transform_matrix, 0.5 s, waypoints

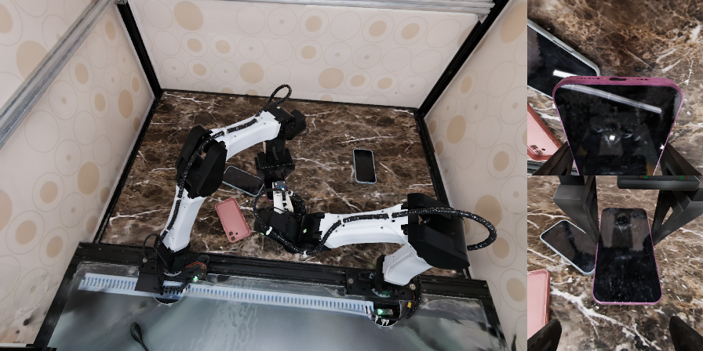R 182 14 101, 79 24 -57, 30 -95 1, 94. L 292 33 92, -10 -1 -100, 28 -96 -2, 71. Camera -194 33 858, 53 4 -84, 9 -100 2
right matrix: 0.542 0.297 0.786 0.182 0.178 -0.955 0.237 0.014 0.821 0.012 -0.571 0.101; gripper: 0.094
left matrix: 0.955 0.281 -0.098 0.292 0.281 -0.959 -0.012 0.033 -0.097 -0.016 -0.995 0.092; gripper: 0.071

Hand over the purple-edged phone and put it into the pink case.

right matrix: 0.547 0.271 0.792 0.181 0.165 -0.963 0.215 0.002 0.821 0.013 -0.571 0.100; gripper: 0.095
left matrix: 0.944 0.315 -0.100 0.278 0.315 -0.949 -0.015 0.079 -0.099 -0.017 -0.995 0.108; gripper: 0.056
